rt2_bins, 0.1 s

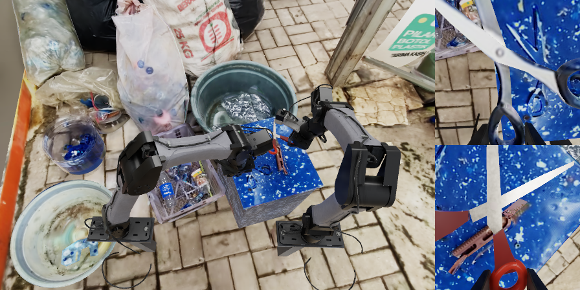R 306 -271 96, 19 27 -94, 85 -53 2, 34. L 194 -73 83, 14 -4 -99, 24 -97 8, 34. Camera -167 -28 908, 48 3 -88, 3 -100 -2

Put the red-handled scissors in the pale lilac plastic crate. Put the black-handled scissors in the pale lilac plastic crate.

0 127 140 130 128 129 125 255 131 141 127 130 128 128 255
